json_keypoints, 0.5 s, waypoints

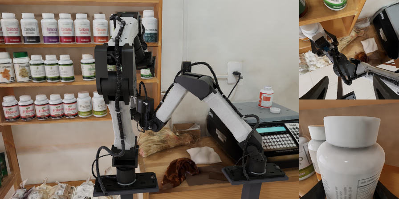R 414 208 241, 94 34 3, 34 -94 1, 68. L 242 144 434, 48 -31 -82, -32 -93 17, 73. Camera -610 228 604, 95 -12 -30, -12 -99 0
{"right": {"points": [301.1, 166.5, 238.3, 398.6, 249.1, 240.9, 428.9, 166.7, 242.0]}, "left": {"points": [185.0, 181.8, 532.1, 227.4, 100.7, 441.5, 257.0, 187.6, 425.5]}}

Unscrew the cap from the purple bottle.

{"right": {"points": [198.2, 85.7, 246.7, 305.5, 144.4, 248.9, 319.5, 99.7, 254.4]}, "left": {"points": [198.2, 174.6, 524.2, 231.4, 92.1, 431.0, 263.4, 178.5, 413.1]}}
